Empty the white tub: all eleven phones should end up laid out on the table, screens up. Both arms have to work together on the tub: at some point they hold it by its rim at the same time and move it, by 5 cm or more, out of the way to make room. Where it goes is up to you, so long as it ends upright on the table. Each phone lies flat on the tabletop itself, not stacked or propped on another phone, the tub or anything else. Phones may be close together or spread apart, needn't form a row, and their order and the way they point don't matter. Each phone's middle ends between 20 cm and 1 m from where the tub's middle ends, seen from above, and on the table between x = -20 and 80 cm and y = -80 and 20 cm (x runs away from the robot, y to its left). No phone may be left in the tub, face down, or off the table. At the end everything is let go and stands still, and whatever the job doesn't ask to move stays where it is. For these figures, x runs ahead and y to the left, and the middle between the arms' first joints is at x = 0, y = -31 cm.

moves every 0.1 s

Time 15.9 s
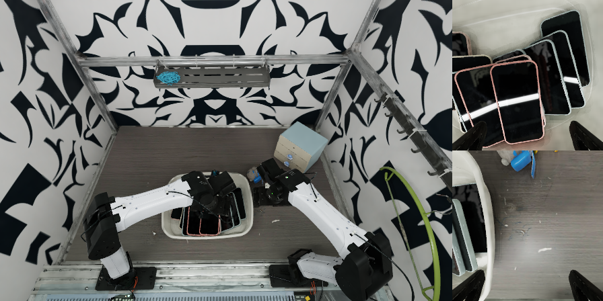C551 R538695336501596528600498503090 L486696334507596525598497482090

L483518497493486507500
L484518497493486507500
L484517497493486506500
L484517497494486506500
L484517497494486506500
L483517497494486506500
L483516497493486506500
L483516497493487507500
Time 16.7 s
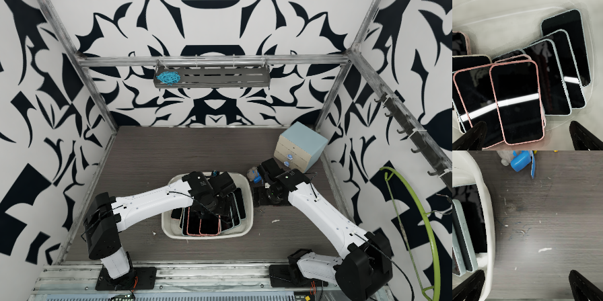C551 R538695336501596528600498503090 L486696334507597525598498482090

L483516497493486507500
L483515497494486506500
L484515497494486506500
L484515498494486506500
L483515497494487506500
L483515497494487506500
L483515497494487506500
L483515497494487506500
L483515497494487507500
L484514498494487506500
L485513498494488506500
L485512498495488505500
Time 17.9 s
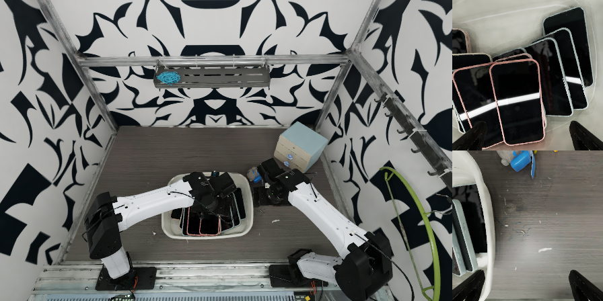C551 R538695337501596528600498503090 L486697334506597524599498483090

L485511498495488505500
L485511498495488505500
L483517496495486506500
L481522494496484507500
L481523493496484507500
L485521496498486506500
L489518500499488504500
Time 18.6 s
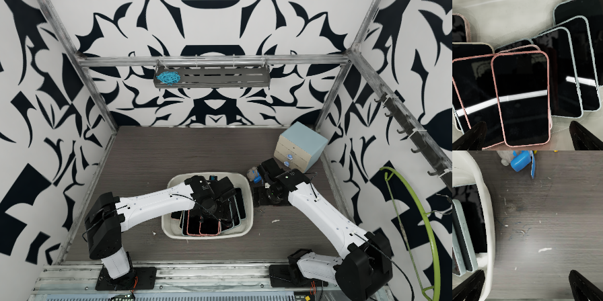C551 R538695337501596528600498503090 L484701332503597522599500487090

L490518502500489504500
L490518503500490504500
L491518503500490504500
L491518503500490504500
L490516502499490504500
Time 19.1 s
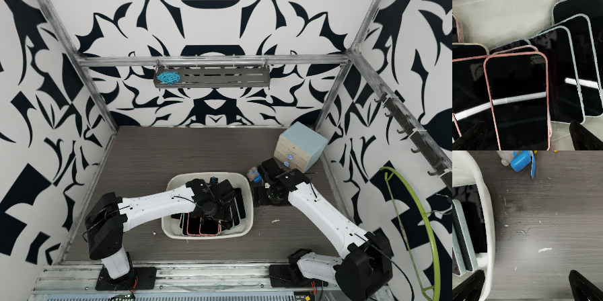C551 R538695337501596528600498503090 L485704332504597524599499486090

L488514502499490505500
L488512502498490505500
L487511501498490505500
L487511501498490506500
L486511501498490506500
L486511501498490506500
L486511501498490506500
L486511501498490506500
L486511501498490506500
L486511501498490506500
